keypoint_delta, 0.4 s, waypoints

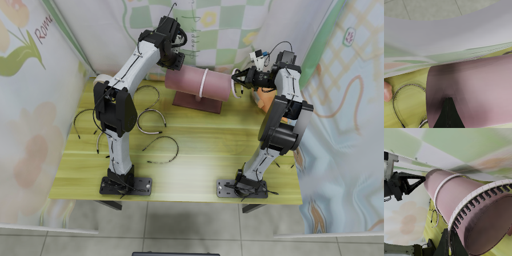R 180 664 572, -83 37 41, 49 84 23, 5. L -59 671 643, 18 87 46, 93 0 -37, 0. Camera 885, 1 89 46, 100 -2 0

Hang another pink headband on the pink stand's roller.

R482507497496494495490487492 L503524500494509483494509484
